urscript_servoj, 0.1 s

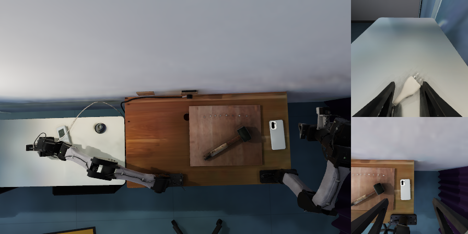R joints -13 76 99 -85 -4 -12, 272 -354 309, 45 -1 -89, 0 -100 2, 92. L joints 69 163 136 -5 -18 -12, 209 995 4, 0 85 -52, 100 0 0, 57. Camera 271 238 1450, 5 0 -100, -4 -100 0
servoj([-0.2241, 1.3342, 1.7238, -1.4847, -0.0781, -0.2090]) # right
rq_move(0) # right
servoj([1.2106, 2.8498, 2.3716, -0.0914, -0.3178, -0.2093]) # left
rq_move(98) # left

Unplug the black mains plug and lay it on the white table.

servoj([1.2000, 2.6807, 2.1883, -0.0813, -0.3133, -0.2086]) # left
rq_move(95) # left
